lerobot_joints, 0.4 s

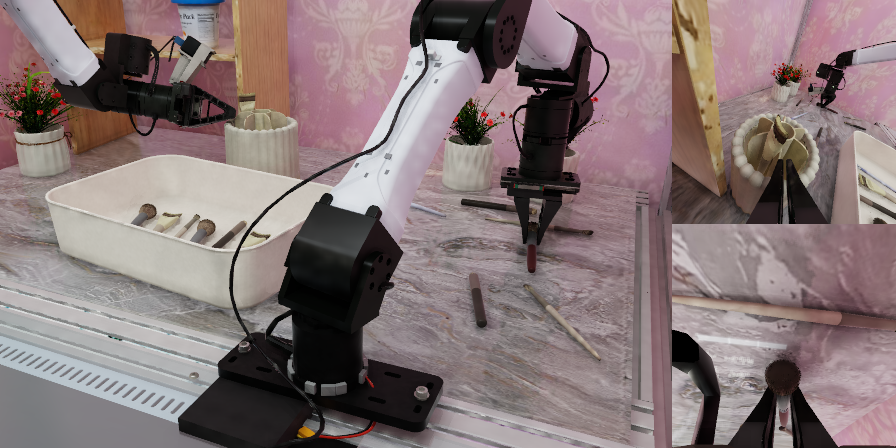R joints -15 138 113 -70 1 -23, 426 -426 16, -10 -1 -99, 14 -99 0, 15. L joints -8 119 61 42 55 -4, 468 95 132, 42 -90 -16, -84 -44 30, 4. Camera -438 -509 378, 84 38 -39, 41 -91 0
{"right_j1.pos": -15.0, "right_j2.pos": 137.6, "right_j3.pos": 112.8, "right_j4.pos": -69.7, "right_j5.pos": 1.1, "right_j6.pos": -23.4, "right_grip.pos": 16, "left_j1.pos": -8.3, "left_j2.pos": 119.4, "left_j3.pos": 61.5, "left_j4.pos": 41.9, "left_j5.pos": 55.4, "left_j6.pos": -3.6, "left_grip.pos": 5}

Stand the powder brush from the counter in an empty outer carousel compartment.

{"right_j1.pos": -7.9, "right_j2.pos": 121.6, "right_j3.pos": 107.4, "right_j4.pos": -70.2, "right_j5.pos": 1.3, "right_j6.pos": -18.7, "right_grip.pos": 0, "left_j1.pos": -8.2, "left_j2.pos": 120.1, "left_j3.pos": 61.4, "left_j4.pos": 39.0, "left_j5.pos": 55.3, "left_j6.pos": -3.5, "left_grip.pos": 5}
